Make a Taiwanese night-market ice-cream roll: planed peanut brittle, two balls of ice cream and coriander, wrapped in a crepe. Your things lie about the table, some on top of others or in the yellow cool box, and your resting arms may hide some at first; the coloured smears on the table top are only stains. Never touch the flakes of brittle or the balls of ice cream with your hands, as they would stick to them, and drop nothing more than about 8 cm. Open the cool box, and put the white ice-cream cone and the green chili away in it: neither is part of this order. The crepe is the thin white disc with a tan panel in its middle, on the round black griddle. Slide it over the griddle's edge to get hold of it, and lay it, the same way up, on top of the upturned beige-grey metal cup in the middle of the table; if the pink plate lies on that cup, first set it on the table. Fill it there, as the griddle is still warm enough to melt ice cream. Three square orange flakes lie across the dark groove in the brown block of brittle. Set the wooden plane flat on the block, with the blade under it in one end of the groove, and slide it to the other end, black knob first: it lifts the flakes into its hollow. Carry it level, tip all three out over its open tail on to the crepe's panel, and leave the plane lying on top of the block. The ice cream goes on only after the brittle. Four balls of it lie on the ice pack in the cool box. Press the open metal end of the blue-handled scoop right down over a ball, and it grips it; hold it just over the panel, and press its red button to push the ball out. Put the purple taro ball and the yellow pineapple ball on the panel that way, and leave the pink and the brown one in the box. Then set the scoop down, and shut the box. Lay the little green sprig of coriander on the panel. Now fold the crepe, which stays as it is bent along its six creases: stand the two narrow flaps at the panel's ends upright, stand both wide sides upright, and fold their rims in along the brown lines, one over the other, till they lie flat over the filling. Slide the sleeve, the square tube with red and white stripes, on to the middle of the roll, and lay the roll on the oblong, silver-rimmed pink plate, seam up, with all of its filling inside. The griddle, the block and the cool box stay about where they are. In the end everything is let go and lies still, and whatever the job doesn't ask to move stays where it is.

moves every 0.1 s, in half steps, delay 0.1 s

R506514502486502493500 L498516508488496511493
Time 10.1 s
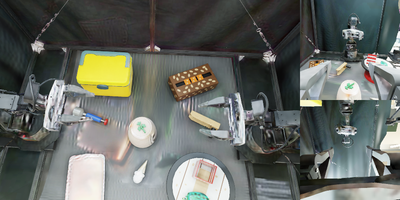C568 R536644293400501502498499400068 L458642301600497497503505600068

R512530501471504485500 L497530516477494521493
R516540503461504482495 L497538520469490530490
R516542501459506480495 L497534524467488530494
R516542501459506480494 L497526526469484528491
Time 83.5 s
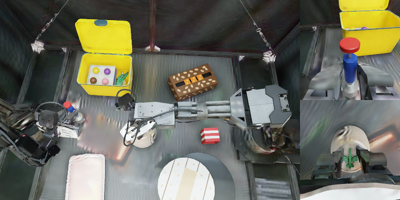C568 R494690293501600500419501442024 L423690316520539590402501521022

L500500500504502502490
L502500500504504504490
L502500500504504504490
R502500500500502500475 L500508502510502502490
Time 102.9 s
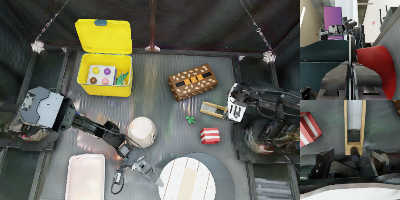C568 R581702317507600498534500594065 L513692246571501429500400499003

L500496504
L500496504
L500496502
L500496502
R483512519 L498480504500498498498
R464526538 L498462506500494498498
R468542534 L495462512500480498498
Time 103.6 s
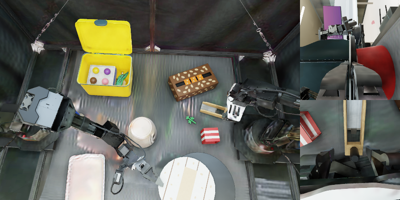C568 R581704318509599496535501594065 L512692246571502430501400499003

R483552521 L495466520498466496498
R494546510 L491470518498458494498
R502542502 L489470519498456494498
R502524500 L489470523498456494498
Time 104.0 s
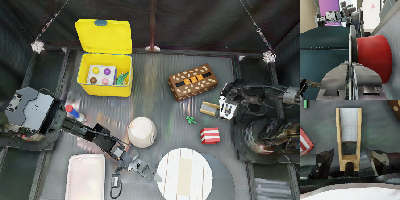C568 R577712322508600496535500594065 L511691250584504446503400498003

R502510500 L491470526498456494498
L491472526498456492498
L491470528498454492498
L491470526498454492498
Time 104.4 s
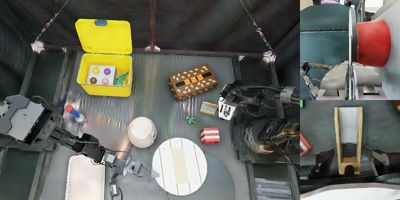C568 R578714322508600496535500594065 L509691255595505470504400497003

L489470525498454492498
L489472527498456492498
L491468526496454492498
L493470524498454492498
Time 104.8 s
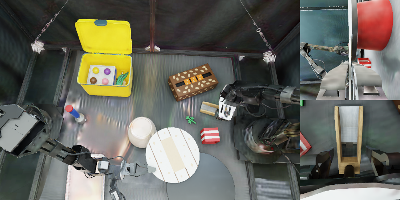C568 R578715322509600496535500594065 L506691261600505498505400498003

L493474522498454492498
L493478518498456492498
L491482518500456494498
L491482518500456494498
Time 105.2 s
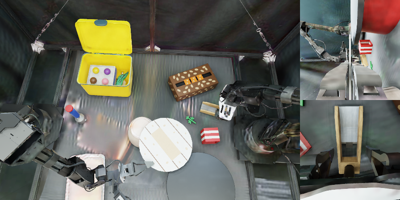C568 R578715322508600497535500594065 L503689266597505525505400500003

L489484519500456494498
R498500500500498500468 L489484519500456494498
R500500498500498500468 L489484519500456494498
R500500500500500500479 L489484519500454494498
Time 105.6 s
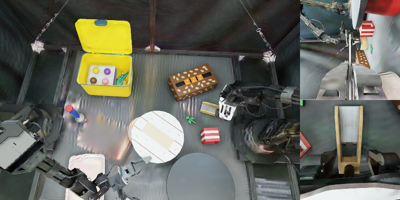C568 R578715322508600497534500594050 L501689271586505550505400501003

R498500500502500500489 L489484519500454494498
R498500500500500500488 L492484508502472496498
R498500500500500500488 L494484506502474496498
L496482506502474496498
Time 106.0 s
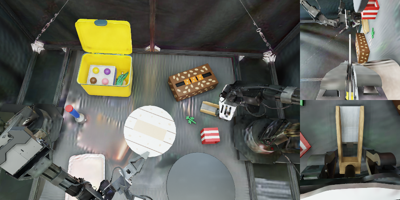C568 R578715322509600497534500594045 L498688275572505569505400502003

L494482508502472494498
L494484508502474494498
L494484510502474496498
L497482514502472496498
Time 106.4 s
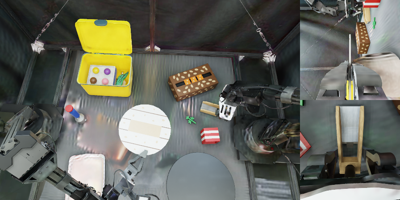C568 R578715322509600497534500594045 L496688277561505579504400503003

L499482512502478496498
L502484508502486494498
L504484502502494494498
L506484500
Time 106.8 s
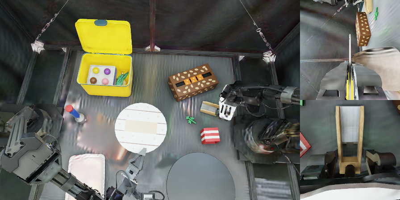C568 R578715322509600497534500594045 L495688278552505585504400503003

L506484500
L506484500
L506484500
L506486498
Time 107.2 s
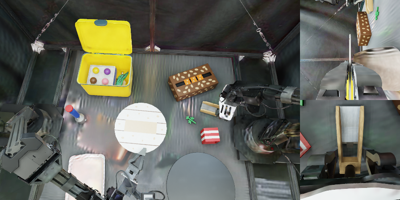C568 R578715322509600497534500594045 L495687278551504586503400503003

L504490500
L504496500
L504496500
hold
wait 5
